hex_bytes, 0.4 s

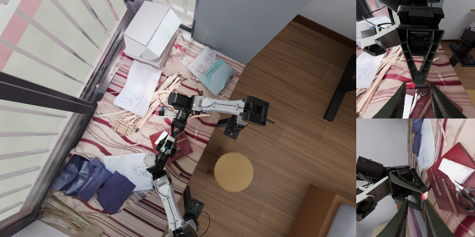R -21 965 -14, -42 35 -84, 10 93 35, 31. L -29 981 -32, 40 39 83, 90 0 -44, 46. Camera 1127, 0 100 7, 100 0 0

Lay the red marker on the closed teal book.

8048078207FC8067FBAAB7F67FA80A8008008009EC
